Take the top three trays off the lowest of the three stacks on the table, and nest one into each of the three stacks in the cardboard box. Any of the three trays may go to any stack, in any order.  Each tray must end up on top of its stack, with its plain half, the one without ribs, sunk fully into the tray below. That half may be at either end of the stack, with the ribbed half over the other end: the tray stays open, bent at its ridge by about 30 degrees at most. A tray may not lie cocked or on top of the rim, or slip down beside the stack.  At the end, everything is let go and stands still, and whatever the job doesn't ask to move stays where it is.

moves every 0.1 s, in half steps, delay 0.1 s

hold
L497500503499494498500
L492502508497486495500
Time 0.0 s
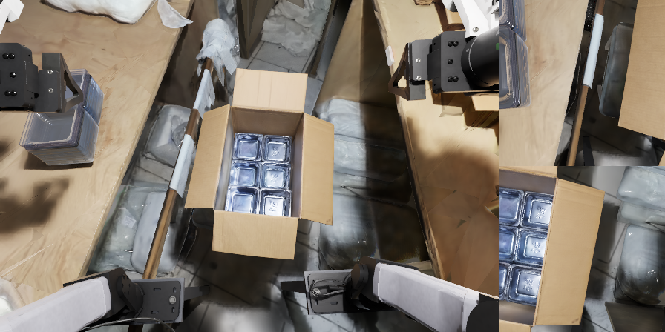C566 R566575316497589545600501503092 L431574310502590544600498499092

L487504513497474493500
L481502518496464491500
L476498523498454491500
L471496528498446491500
L468496530498440489500
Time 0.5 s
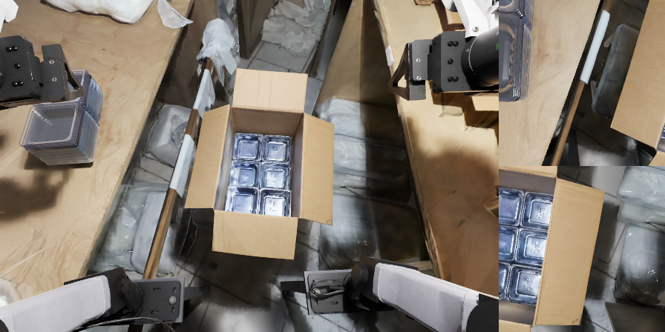C566 R566575316497589545600501503092 L429577313500591541598493516092

L468498534498434489500
L465500535500428490500
L463502535500424490500
L461502534502420490500
L461502534504416493500
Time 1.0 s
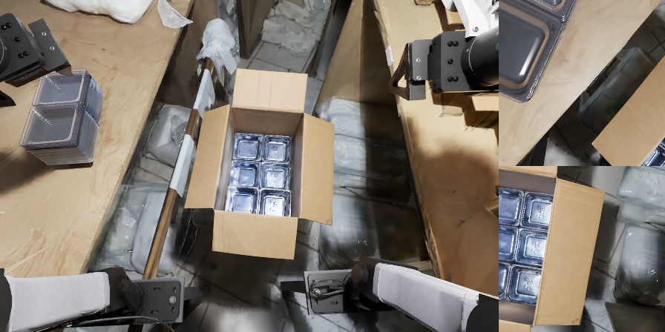C566 R566575316497589545600501503092 L423579320491593536584488553092

L461504534506416493500
L462504532507416496500
L460506530509416496500
L462506530511420498500
L465506529510422500500
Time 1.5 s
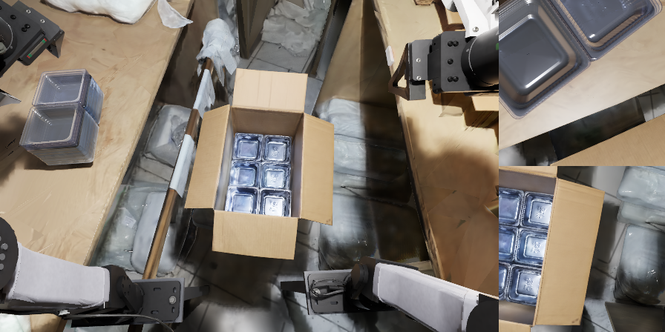C566 R566575316497589545600501503092 L417582327479593530548483586092

L465504527512428501500
L468504523512432503500
L471504518511438505500
L474502516511446505500
L478500513509454506500
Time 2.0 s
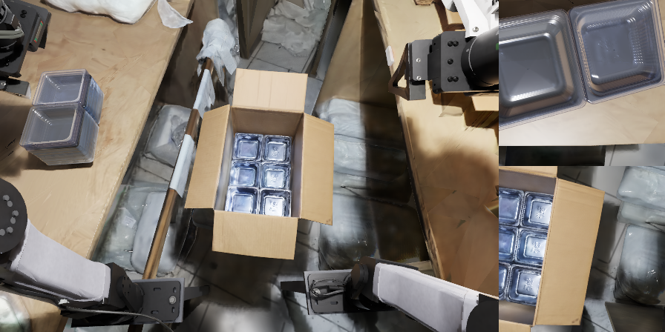C566 R566575316497589545600501503092 L411584333469592526510476597092

L481498510507464506500
L486496507504474507500
L489496502501484506500
L492494498501490506500
L494494499499494506500
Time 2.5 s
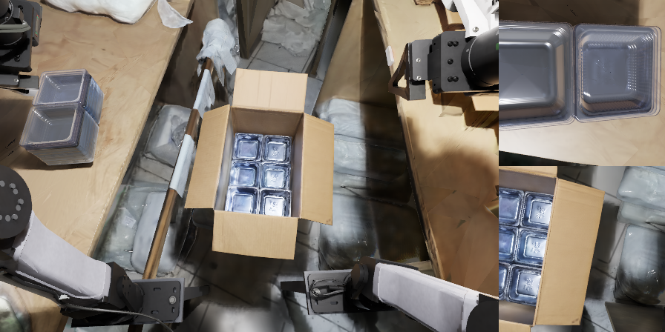C566 R566575316497589545600501503092 L409585335465591524493472596092

L494496499499496506500
L494496499497498505500
L497496497497498505500
hold
L501502496
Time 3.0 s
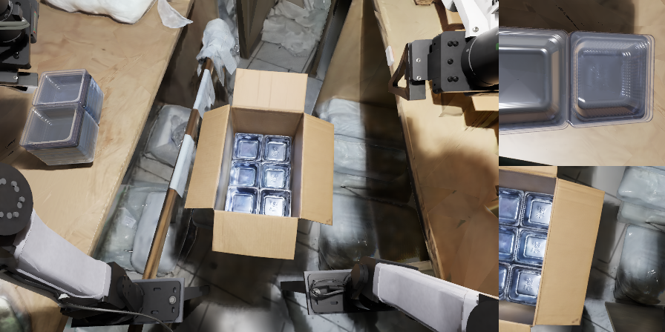C566 R566575316497589545600501503092 L408584336462589524492471595092

L501502496
L501502496
L501502496
hold
hold
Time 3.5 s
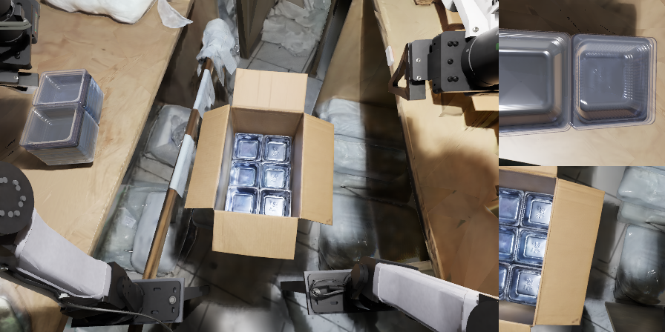C566 R566575316497589545600501503092 L408584336462589523492472596092

hold
L493516504496500499464
L485532511492500500464
L475558521486500499481
L465578525484500500500
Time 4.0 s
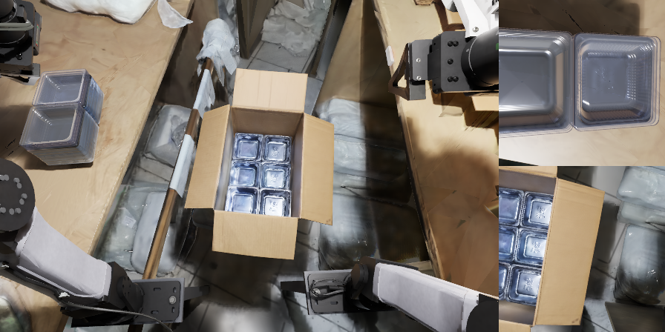C566 R566575316497589545600501503092 L408586336462590521492474596057

L464572522485502501500
L459574517485502501500
L455578518485502503500
L455584516483502502500
L456592514482502500500
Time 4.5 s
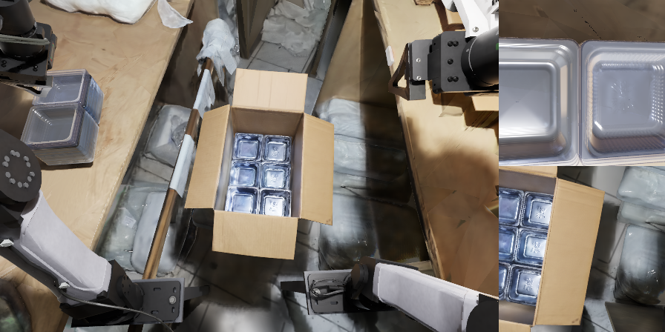C566 R566575316497589545600501503092 L403600340463592511492485599057

L460588511482502500500
L468566505488502499500
L475558502490502500500
L480552497490502500500
L482554498490502500500
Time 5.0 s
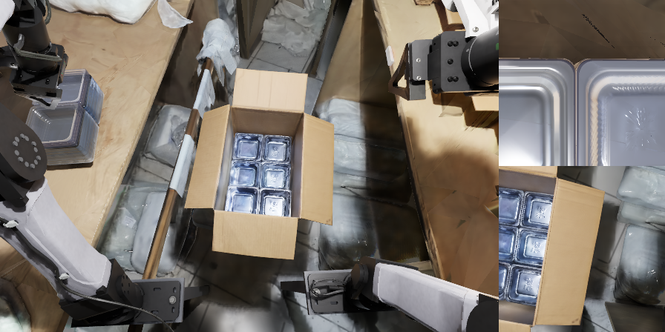C566 R566575316497589545600501503092 L399612342463593503492494599057

L482548496490500500500
L485544494490500498500
L485538494492500498500
L485536492492500498500
L485536492492500498500
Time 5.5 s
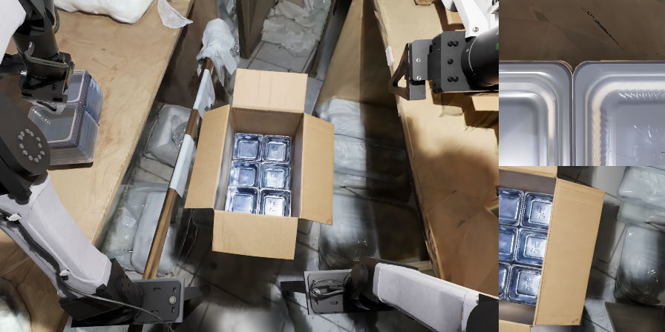C566 R566575316497589545600501503092 L398617343464593500492497600057

L486540491492500498500
L486542489490500498500
L488540489490500498500
L488532491492500498500
L488526491
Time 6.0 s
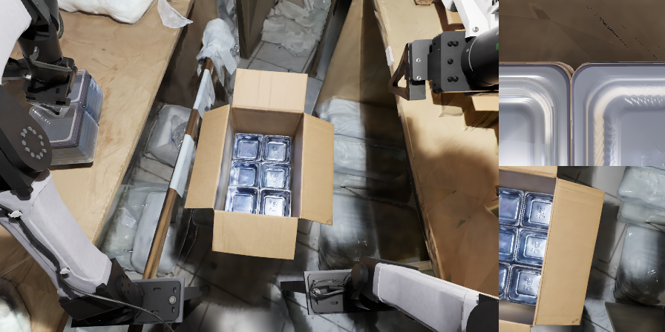C566 R566575316497589545600501503092 L398621342464593497492500600057

L488520491
L488520491
L488520491
L490518491
L495514495
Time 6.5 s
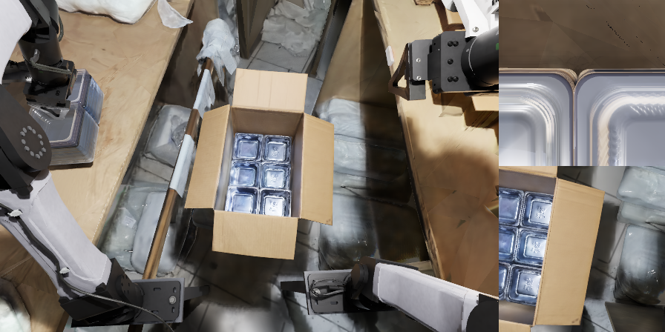C566 R566575316497589545600501503092 L397622342465594496492501600057

L499506498
hold
hold
L502502500500500500460
L502502499500500500460
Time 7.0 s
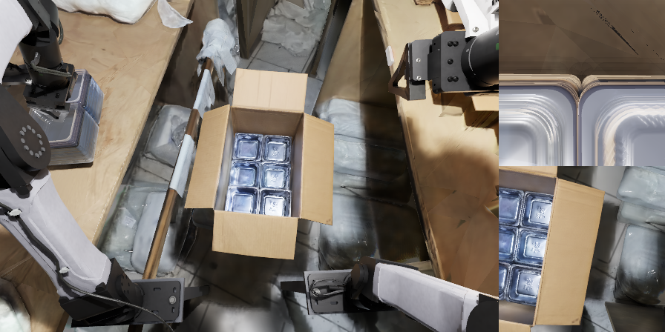C566 R566575316497589545600501503092 L396623341465593495492502600047

L504502499500500498462
L505506497499500498472
L505506497499500498472
L505506497499500498472
L505506497
L505506497
L505506497
L505506497
L505506497
L505506497
L505506497
L505506497
L505506497
L505506497
L505506497
L504490499502500499490
L504474501508500500490
L503446503516500502490
L503418505523500505490
L505382505533500508490
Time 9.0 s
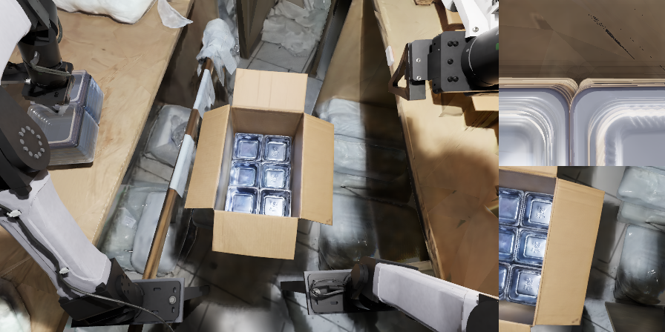C566 R566575316497589545600501503092 L396622342463593496493501600028

L506350508543500510490
L524334512547506511490
L542334516549510511490
L566348524545518508490
L591360531541526508490
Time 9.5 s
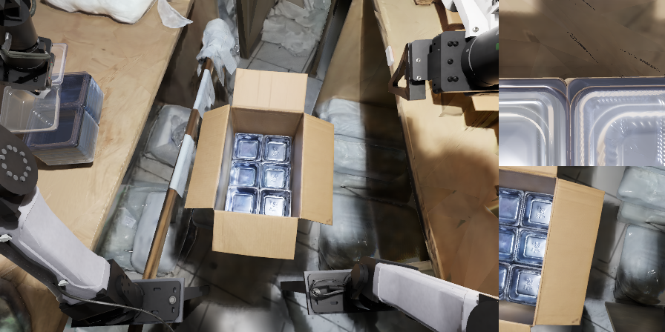C566 R566575316497589545600501503092 L398604342459590513495484599028

L574390527534520506490
L543416516526512504490
L515436506520504503490
L505440503518502502490
L505440503518502502490
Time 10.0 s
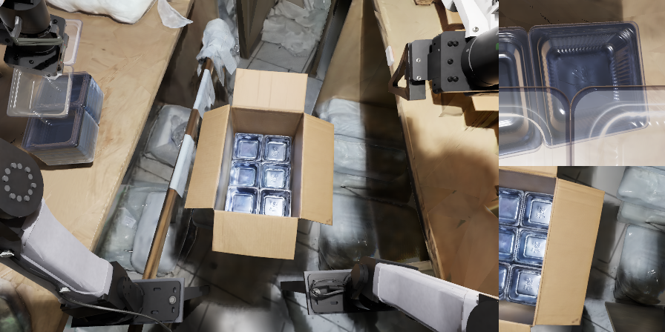C566 R566575316497589545600501503092 L408596345459588524505476597028

L505440503518502502490
L506446501516502502490
L504458499512500501490
L504480499506500499490
hold
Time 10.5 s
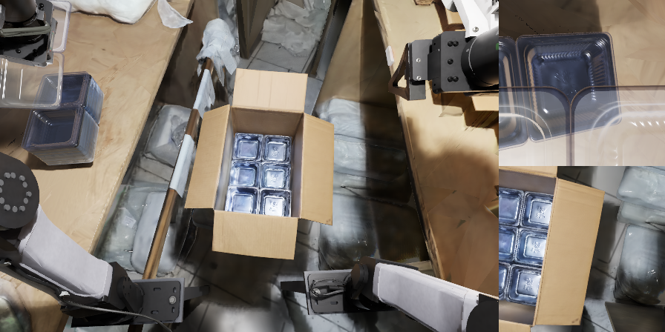C566 R566575316497589545600501503092 L408588345458585531505468594028

L502512500
L502512500
L502512500
L502512500
L502512500
L502510500
L502512500
L500510500
L500510500
L511516507496504499490
L537532525494518501490
L583558548489538502490
L637588573485562503490
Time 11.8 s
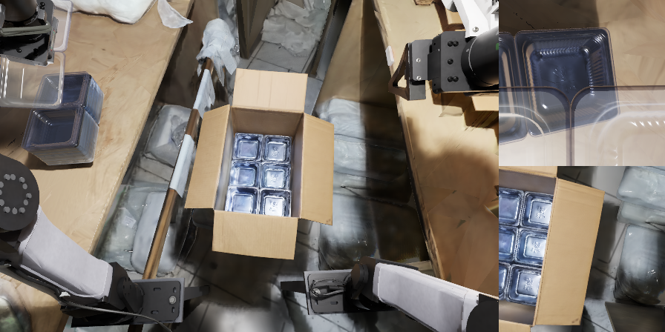C566 R566575316497589545600501503092 L411589346459586532508469595028

L687612589485584505490
L723632585485600505490
L752642565486612507490
L676596547495582505490
L687596525497586505490
